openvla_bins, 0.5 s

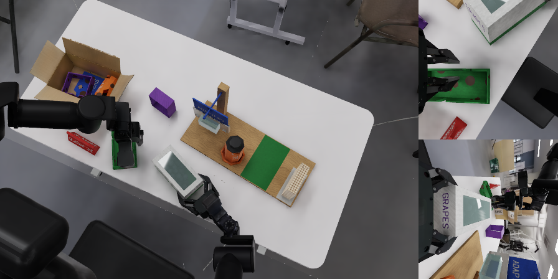R -69 147 1320, -64 -60 48, 74 -64 21, 81. L -258 8 1368, 0 31 95, -99 10 -3, 29. Camera 1340, 0 -31 -95

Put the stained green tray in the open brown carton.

128 127 127 129 128 128 98 128 132 138 128 128 128 68
